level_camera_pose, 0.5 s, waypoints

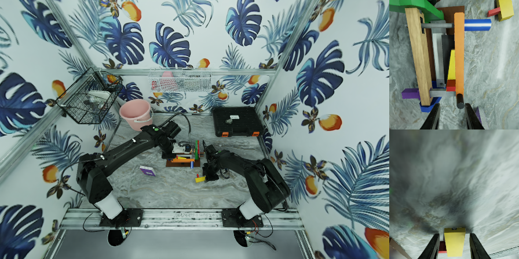R 69 790 261, -33 94 -12, 25 -4 -97, 38. L -115 657 347, 17 98 12, 0 12 -99, 31. Camera 808, 0 78 63, 100 0 0
R517697315467594488525496403038 L471664337517598512500512401031

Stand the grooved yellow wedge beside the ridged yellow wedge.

R517697315467594488525496403000 L471663337519597512499512401032
